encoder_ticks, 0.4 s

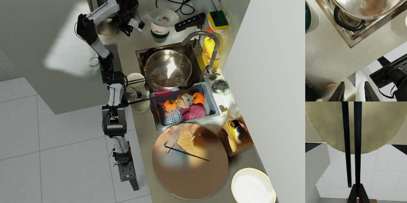R joints 80 96 68 -60 0 79, 49 -15 86, -1 4 -100, 2 -100 -4, 6. L joints 34 73 73 -86 9 68, 184 400 196, 13 -10 -99, -58 -81 1, 33. Camera 80 -708 1440, 9 44 -89, 97 -23 -1
2962,3137,2822,1364,2043,2943,6,2430,2880,2876,1067,2151,2827,33

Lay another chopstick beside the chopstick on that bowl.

2966,3159,2803,1375,2045,2958,0,2430,2880,2876,1067,2151,2827,34
